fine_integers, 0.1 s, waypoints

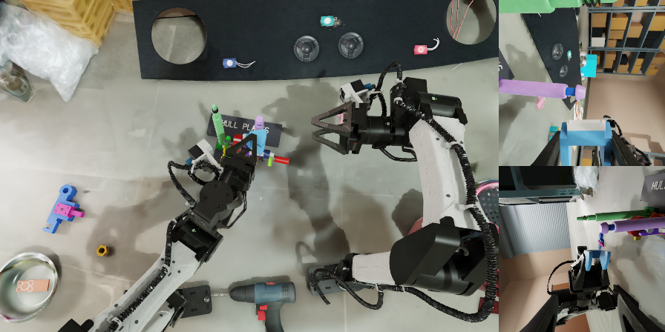R 318 -162 297, 29 93 -22, -10 -19 -98, 57. L 323 -23 247, 84 -53 -13, 12 -5 99, 44. Camera 87 17 829, 30 -5 -95, -15 -99 0
31773,-16167,29653,-17657,3034,-1916,5692,32271,-2347,24747,15293,8588,7356,4355

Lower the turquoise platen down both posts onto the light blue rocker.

30909,-23269,29382,-18625,3012,-5265,5762,30547,386,24028,18599,5669,8663,0
